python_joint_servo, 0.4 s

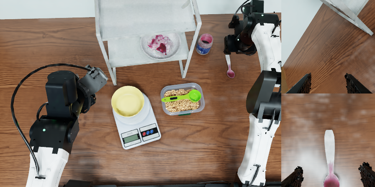R joints -5 143 130 -65 -2 -6, 528 -305 70, 19 1 -98, -1 -100 -1, 57. L joints -6 60 55 -35 -6 51, 324 235 264, 78 4 -63, -49 -58 -65, 35. Camera 33 40 911, 36 3 -93, -1 -100 -3
right.servo_j([-0.086, 2.503, 2.267, -1.140, -0.028, -0.113])
right.gripper.move(0.057)
left.servo_j([-0.108, 1.053, 0.968, -0.604, -0.108, 0.893])
left.gripper.move(0.035)

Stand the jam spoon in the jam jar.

right.gripper.move(0.058)
left.servo_j([-0.048, 0.995, 0.959, -0.588, -0.097, 0.857])
left.gripper.move(0.036)
